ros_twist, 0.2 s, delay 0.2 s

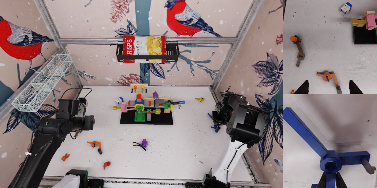R 360 -460 29, -1 2 -100, -24 -97 -1, 14. L 249 293 216, 60 -1 -80, 0 -100 1, 59. Camera -120 -6 802, 70 4 -72, 3 -100 -2

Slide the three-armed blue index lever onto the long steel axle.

right_twist: {linear: {x: -0.001, y: 0.002, z: 0.002}, angular: {x: -0.02, y: 0.00, z: 0.00}}
right_gripper: {position: 0.000}
left_twist: {linear: {x: 0.000, y: 0.000, z: 0.000}, angular: {x: 0.00, y: 0.00, z: 0.00}}
left_gripper: {position: 0.060}
